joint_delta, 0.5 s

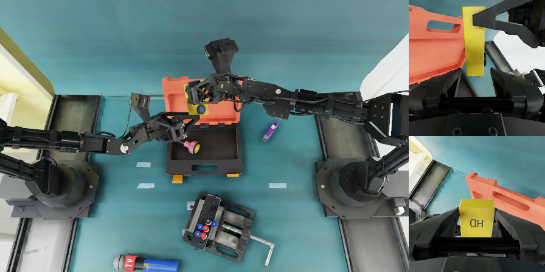R joints -19 7 1 -28 37 63, 232 25 271, 52 58 -63, 50 -80 -32, 54. L joints 11 -8 43 -55 -30 3, 168 42 220, 56 -78 -28, -52 -59 62, 50. Camera -202 -7 873, 42 1 -91, 0 -100 -2

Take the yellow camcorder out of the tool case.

R500500501500500500460 L503505498509501488501
